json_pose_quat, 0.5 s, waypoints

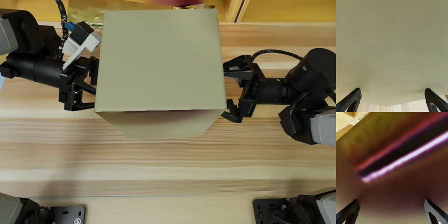R 255 -95 188, 6 100 -2, -41 1 -91, 92. L 262 117 185, -22 -94 -26, -82 4 57, 93. Camera 53 11 558, 38 -2 -92, -3 -100 1
{"right": {"position": [0.255, -0.095, 0.188], "rotation": [0.690, -0.692, 0.171, 0.128], "gripper": 0.092}, "left": {"position": [0.262, 0.117, 0.185], "rotation": [0.570, 0.660, -0.440, 0.213], "gripper": 0.093}}

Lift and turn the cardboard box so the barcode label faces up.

{"right": {"position": [0.267, -0.079, 0.227], "rotation": [0.708, -0.701, -0.060, -0.051], "gripper": 0.093}, "left": {"position": [0.267, 0.111, 0.236], "rotation": [0.480, 0.545, -0.552, 0.410]}}
